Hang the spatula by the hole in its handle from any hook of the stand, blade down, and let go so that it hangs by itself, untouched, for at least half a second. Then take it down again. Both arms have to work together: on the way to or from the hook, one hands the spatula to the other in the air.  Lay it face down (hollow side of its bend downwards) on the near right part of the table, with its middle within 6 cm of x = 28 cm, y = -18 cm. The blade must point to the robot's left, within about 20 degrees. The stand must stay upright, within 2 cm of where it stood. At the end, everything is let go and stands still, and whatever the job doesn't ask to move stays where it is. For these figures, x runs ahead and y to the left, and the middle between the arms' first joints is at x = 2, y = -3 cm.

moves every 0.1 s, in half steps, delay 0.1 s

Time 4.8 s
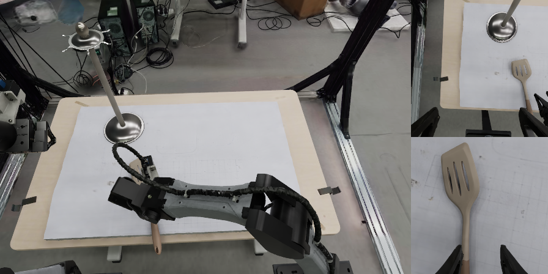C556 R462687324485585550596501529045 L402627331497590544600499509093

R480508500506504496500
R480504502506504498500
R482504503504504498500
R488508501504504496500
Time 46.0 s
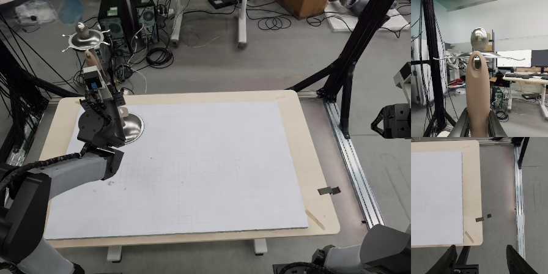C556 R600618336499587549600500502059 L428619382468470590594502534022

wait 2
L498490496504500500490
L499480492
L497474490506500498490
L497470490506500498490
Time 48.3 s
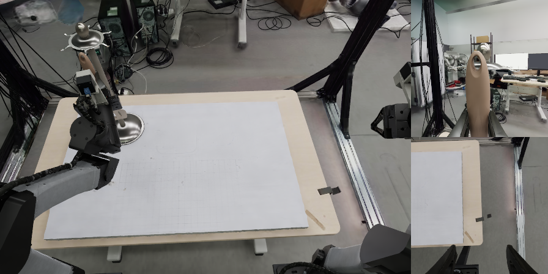C556 R600618336499587549600500502059 L429616375470469590595501532022

L506504498
L506504496
L506504498
L506504496
L506504496
L506504498
L506504498
L506504496
L506504496
L506504498
L506502498
L506502498
L506502498
L506502498
L506504498
L506502498
L504504498
L504502498
L502502498
L502502498
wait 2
L524506478496504504490
L546510458489508509490
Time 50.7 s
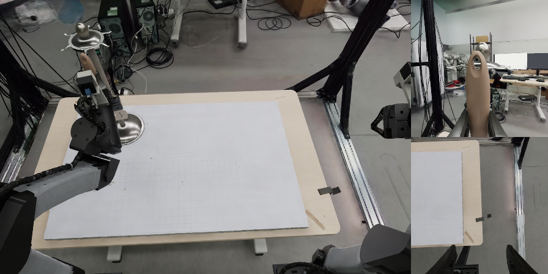C556 R600618336499587549600500502059 L430616375471469591595501531022

L555510446485510511490
L560514457476510518490
L562528473466510525490
L545538492468506525490
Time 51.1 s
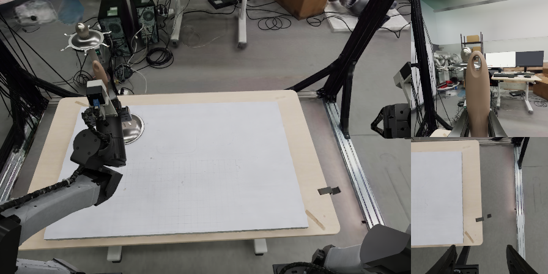C556 R600618336499587549600500502059 L441614366482472594598506520022

L550552496462508529490
L557556495459510533490
L549546494466508527490
L555538490468510527490
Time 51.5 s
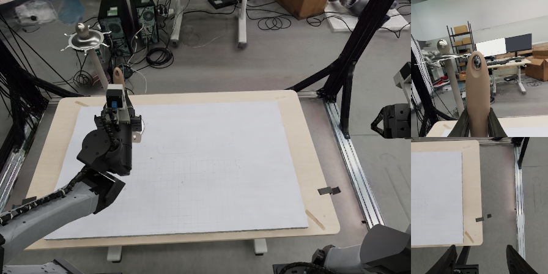C556 R600618336499587549600500502059 L451620363493486599598520510022

L557534491468512529490
L549524492474510524490
L551524488472512526490
L557528487470514528490
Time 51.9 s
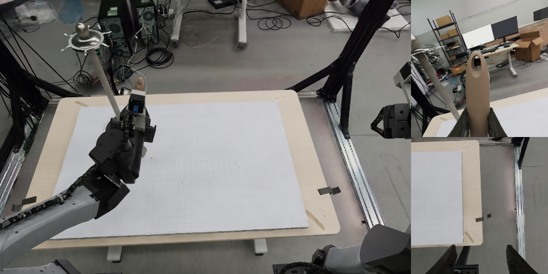C556 R600618336499587549600500502059 L460625361502499600595531499022

L547522490474510524490
L553526486474514526490
L555536484470514528490
L547530488476512524490
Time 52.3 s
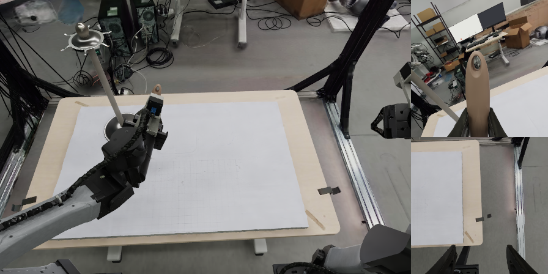C556 R600618336499587549600500502059 L469629358510512599591539486022

L555536486474516526490
L557550487470516530490
L551546490472514526490
L555550484470516528490
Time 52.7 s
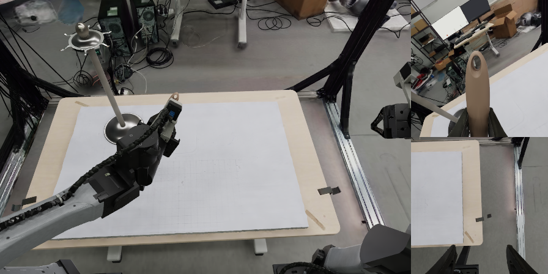C556 R600618336499587549600500502059 L479632354520525595584545471022

L558556483470516530490
L549548486474512526490
L554554482472516526490
L554560480470516528490
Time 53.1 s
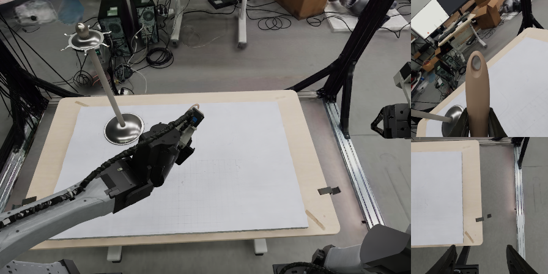C556 R600618336499587549600500502059 L487638351525539589576549457022

L545548486474514524490
L552554480474516524490
L552560478472518528490
L548552482476516524490
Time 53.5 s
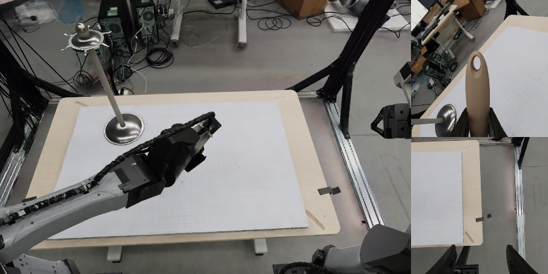C556 R600618336499587549600500502059 L496644347530552580566550444022

L552558478474518526490
L550562474472518528490
L546556480476516526490
L548562476474518526490
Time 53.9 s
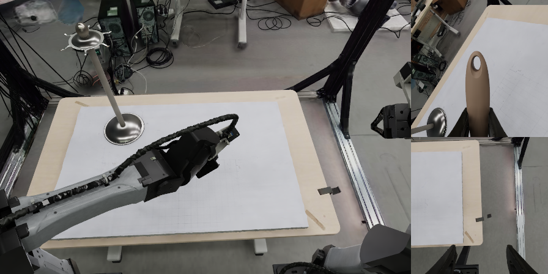C556 R600618336499587549600500502059 L506650344533563570555547431022

L546568472474520528490
L542562475476520526490
L544566472476522528490
L545572470475524530490
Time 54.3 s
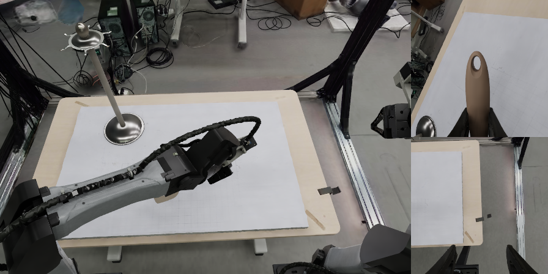C556 R600618336499587549600500502059 L514658340534574558544543421022

L542566473478522528490
L543572469475524530490
L541576467475524530490
L537572469478522528490
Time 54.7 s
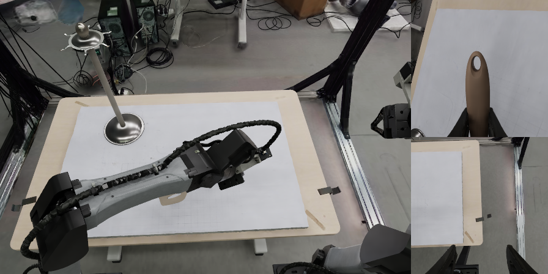C556 R600618336499587549600500502059 L523665336534582546531537412022

L537578465475524530490
L537582463473526532490
L535578467475526530490
L529586462475526530490
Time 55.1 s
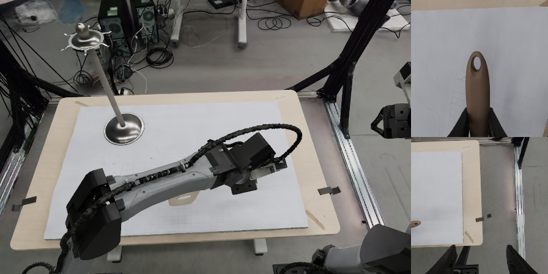C556 R600618336499587549600500502059 L533674332532589534518529406022

L525590458475526532490
L527590460475526530490
L527592466478524528490
L517588469480522526490
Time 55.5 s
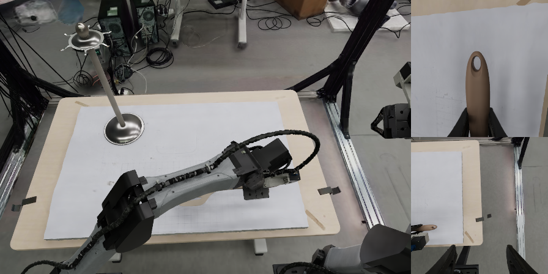C556 R600618336499587549600500502059 L542683328528594521504521402022

L502574478484516525490
L493568485488512523490
L489562491492508519490
L488560495495504518490
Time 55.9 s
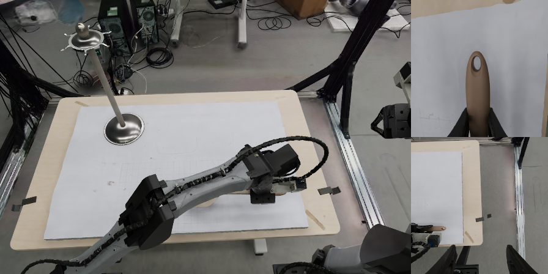C556 R600618336499587549600500502059 L545690327526595515498516401022

L484554495495504516490
L486550495495504514490
L488548495497504514490
L490550497497502514490
